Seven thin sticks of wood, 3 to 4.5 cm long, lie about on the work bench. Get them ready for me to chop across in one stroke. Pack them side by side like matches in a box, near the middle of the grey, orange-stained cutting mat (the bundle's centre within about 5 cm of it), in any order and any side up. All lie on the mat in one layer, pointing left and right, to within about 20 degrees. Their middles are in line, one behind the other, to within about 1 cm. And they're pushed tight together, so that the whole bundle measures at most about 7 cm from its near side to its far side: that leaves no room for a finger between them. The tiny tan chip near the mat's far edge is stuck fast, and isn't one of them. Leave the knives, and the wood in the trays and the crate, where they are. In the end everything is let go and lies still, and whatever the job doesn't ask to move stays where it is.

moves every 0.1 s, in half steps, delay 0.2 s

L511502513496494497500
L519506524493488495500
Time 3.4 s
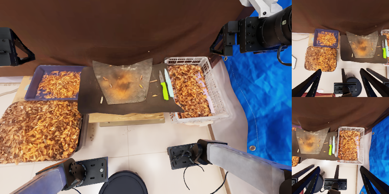C566 R562557316492587549599501513094 L427558301496587549600500510095

L537532546484474490460
L544554561480462488460
L549580567478452487464
L546592573479446486484
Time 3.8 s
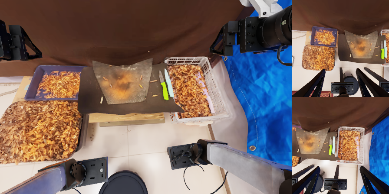C566 R562557316492587549599501513094 L436565308498592540599495516052

L542608575479442486492
L543620577479442486500
L547636580480442488500
L549648580480444488500
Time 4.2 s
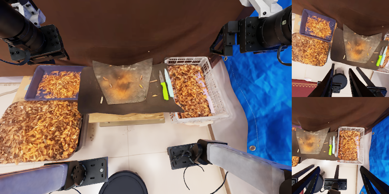C566 R562557316492587549599501513094 L445584319498597524592493539040

L552662581480444488500
L552670581482444487500
L546658569485452488500
L539640556490460489500
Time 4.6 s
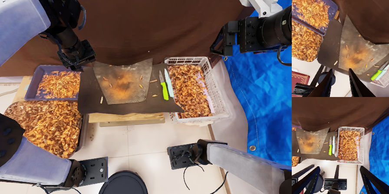C566 R562557316492587549599501513094 L452607330498599511581495558040

L526578538498472492500
L514530524502482495500
L506500513504490498500
L504496507502494499500
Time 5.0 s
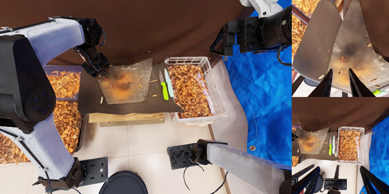C566 R562557316492587549599501513094 L457626336501600505571495570040

L504496503
L504496503
L503496501
hold
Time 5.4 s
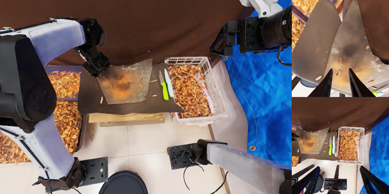C566 R562557316492587549599501513094 L457626336501600506570495571040

hold
L500502496
hold
hold
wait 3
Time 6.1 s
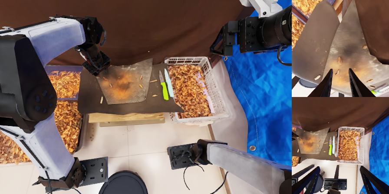C566 R562557316492587549599501513094 L457625337501600507570494572040

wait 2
L503522501497498499500
L504538500496496500500
L507546501494496501500
L507544501496496500500
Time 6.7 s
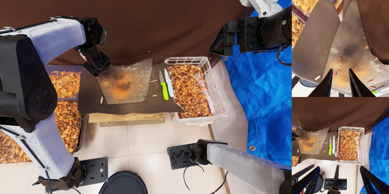C566 R562557316492587549599501513094 L457628336501600504569496572040

L505528502
L500522500498496501500
L498522496
L497522495496498500500
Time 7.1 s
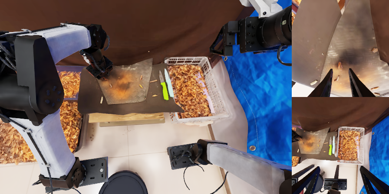C566 R562557316492587549599501513094 L458632336501600502568498573040

L499524494
L498524492494498501500
L496520493
L498520492
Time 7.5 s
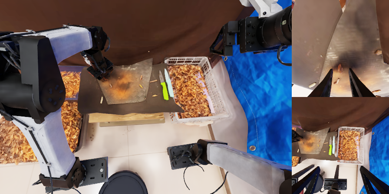C566 R562557316492587549599501513094 L458634336501600500568499573040

L498524492496498500500
L498524492
L498522492
L498522492
L498522492
L498522492
L498522492
L498522492
L497522490
L497520490
L497520490
L497520490
L497520490
L497520490
L499512494
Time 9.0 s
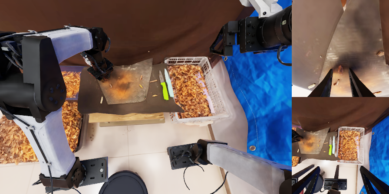C566 R562557316492587549599501513094 L458635336501600500568500574040

L499504498498500501500
L499504498498500501465
L499504498498500501465
L500506500500500500484
L503504501
L503504501
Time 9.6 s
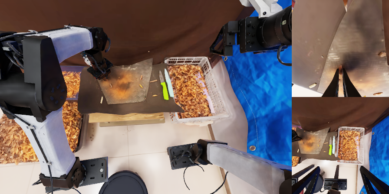C566 R562557316492587549599501513094 L458635336500600499567501574010

L502504499
L503470510510500497490
L503436519519500497490
L505410522525502496490
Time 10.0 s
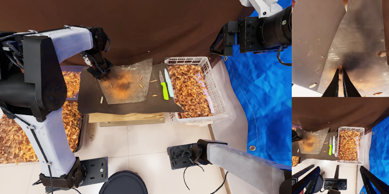C566 R562557316492587549599501513094 L458635336500600499567501574010

L505386527534502496490
L503380523532502497490
L501388520530500498490
L509414509521520501490
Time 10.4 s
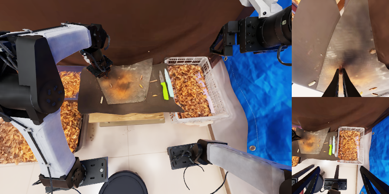C566 R562557316492587549599501513094 L459628338502600507567494574010

L516434501515538504490
L531442491515572508490
L544442485517600512490
L548442480518620513490
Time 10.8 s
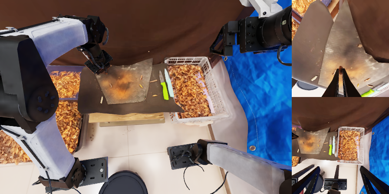C566 R562557316492587549599501513094 L461624338502599510576492564010

L551442486518630513490
L548444489519632515490
L547448487519634515490
L548450485519636515490
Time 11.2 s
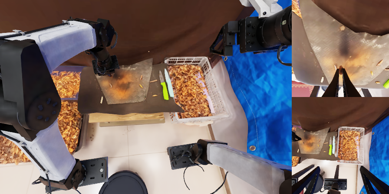C566 R562557316492587549599501513094 L470624334504599509599495512010

L547448487520636512490
L548448489520636512490
L548448489520636512490
L547450487520638512490
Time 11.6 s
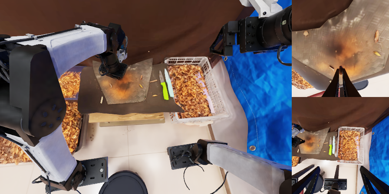C566 R562557316492587549599501513094 L478625330504600508587500450010

L547452487520638512490
L538452492519618511490
L531454495520600508490
L513496494505566506490
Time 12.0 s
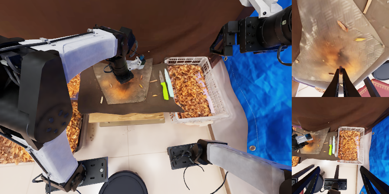C566 R562557316492587549599501513094 L486625326505600507540504408010

L497536490493540508490
L493532495493522508490
L494520496496514504490
L496490502503510501490
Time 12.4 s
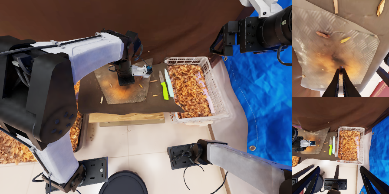C566 R562557316492587549599501513094 L488631324503600502516502401010

L499472507508508498490
L499470507508506498490
L499470507506504499490
L498470505506504499490
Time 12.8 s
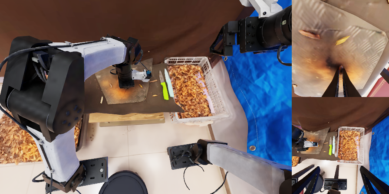C566 R562557316492587549599501513094 L488633324501600500513500401010

L499472507506502499490
L501472506505502497490
L500478504
L501488502
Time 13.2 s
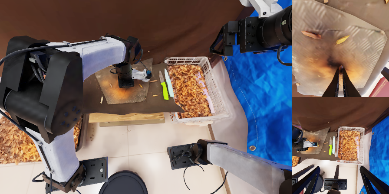C566 R562557316492587549599501513094 L488631324502600502512502401010

hold
hold
hold
hold
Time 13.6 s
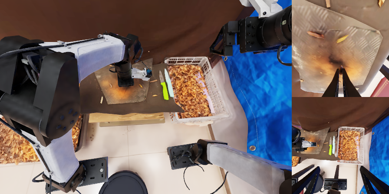C566 R562557316492587549599501513094 L488630324502600503511503401010

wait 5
L502504499
L500520496496498502490
L498534492493498504490
L496542491491500504490
L494550487487498506490
L494546487489498505490
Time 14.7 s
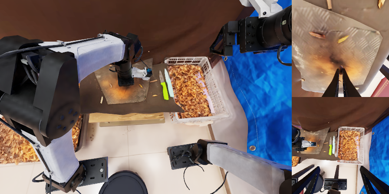C566 R562557316492587549599501513094 L488630325502600503511502401010

L495538489491500504490
L495526494495498503490
L495524494495498503490
L496524493495500503490
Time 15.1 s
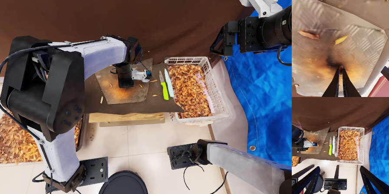C566 R562557316492587549599501513094 L487633324501600500511500401010

L496524493495500503490
L496524493495500503514
L496522493495498503505
L497514495
L498510496
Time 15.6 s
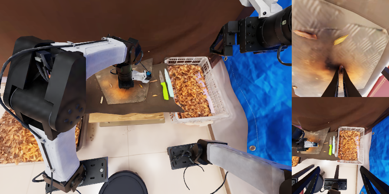C566 R562557316492587549599501513094 L487635323500600498511498401019

L499510494
L499508494
L499508494
L502472504507500496500
L506436513516500492500
L507406519525500487500
L511378521533500486500
L535384516529500486500
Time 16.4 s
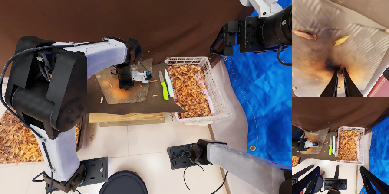C566 R562557316492587549599501513094 L487632324501600501512501401015

L557410503521502489500
L600444481510502493512
L633460467505502493512
L650468465503500492507
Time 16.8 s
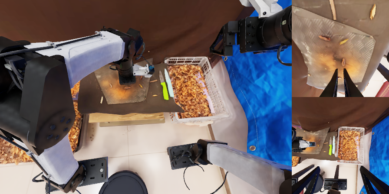C566 R562557316492587549599501513094 L497623323505599509510508401023

L649480463501498493500
L616486469500494496500
L591486477500492496500
L546514484495492503500
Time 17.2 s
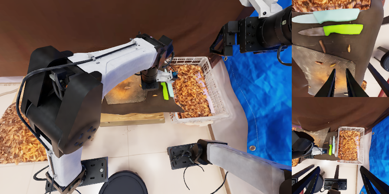C566 R562557316492587549599501513094 L519623316508599508506507400026

L513542494490492507500
L495536498493494508500
L496512502
L500482509
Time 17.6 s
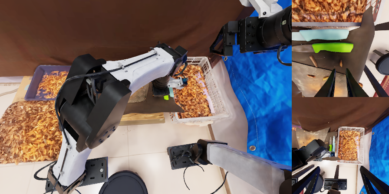C566 R562557316492587549599501513094 L524632313503600501508501400026

L503470510507498496500
L503470510507500496500
L504470512507500496500
L503472510507500496500
L503472510505500497500
L503472510505500497500
L503474510505500497500
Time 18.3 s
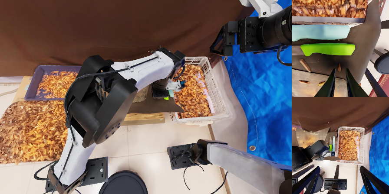C566 R562557316492587549599501513094 L524632313503600501509501400026

L502480508
L500490504
hold
L498504501
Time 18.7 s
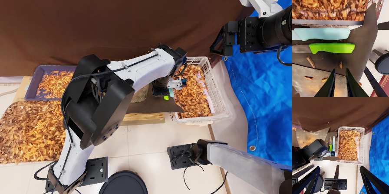C566 R562557316492587549599501513094 L525629314504600503509503400026

L498504501
L498504501
L498504501
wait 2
L501504497
L501504497
L499504498
L495522498496498502500
L492540497492494506500
L488550495490494507500
L489558492489494510500
L491558491489496510500
L491552491488496508500
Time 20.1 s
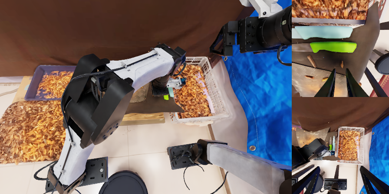C566 R562557316492587549599501513094 L524631314503600502510502401026

L494542492492496506500
L495536494494498505500
L497530495496498504500
L497530495494498505500
